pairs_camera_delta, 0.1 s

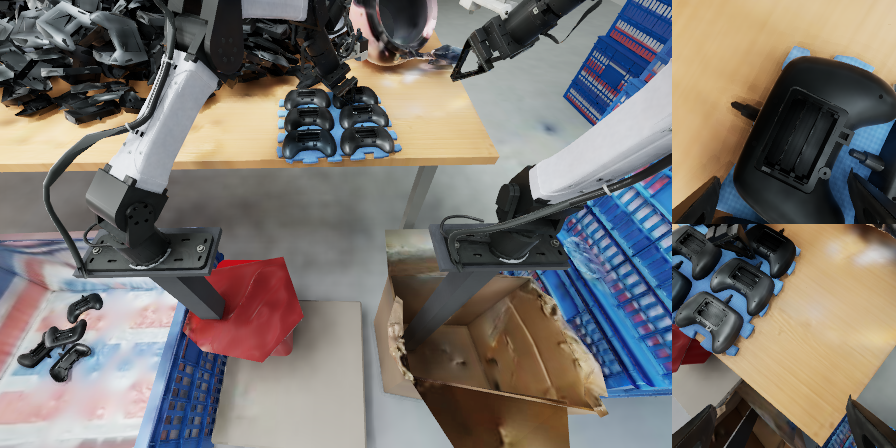R 258 -299 520, -38 15 91, 76 -52 40, 91. L 15 -361 753, 38 34 86, 54 68 -50, 90. Camera 418, 1 -59 -81

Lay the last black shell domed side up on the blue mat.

R: rotation rx=-0.1 ry=+0.0 rz=+0.0 grip=+1 | L: position x=-10 y=-43 z=-64 rotation rx=+4.0 ry=+2.1 rz=-2.1 grip=+1
